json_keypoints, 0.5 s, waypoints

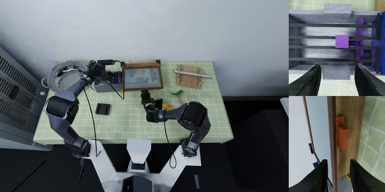R 306 -42 102, 85 25 -47, -48 -4 -88, 26. L 392 193 140, 37 3 -93, 9 -100 1, 41. Camera -142 -29 938, 46 -2 -89, 0 -100 2
{"right": {"points": [204.0, -71.7, 157.9, 316.6, -41.2, 121.6, 294.9, -43.0, 81.5]}, "left": {"points": [348.0, 190.0, 251.7, 394.7, 162.8, 140.3, 389.2, 223.8, 139.9]}}

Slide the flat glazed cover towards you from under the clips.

{"right": {"points": [208.5, -70.6, 153.9, 322.2, -41.3, 120.4, 301.7, -42.9, 80.1]}, "left": {"points": [363.2, 188.8, 272.0, 416.2, 161.7, 163.6, 411.4, 221.9, 163.0]}}
